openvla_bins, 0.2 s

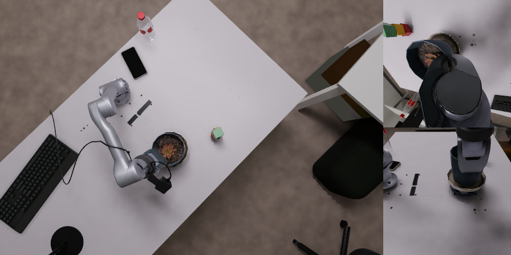R -145 139 1164, 25 -6 97, -68 69 22, 15. Camera 1324, 0 -7 -100

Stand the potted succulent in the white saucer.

128 128 128 127 128 128 0
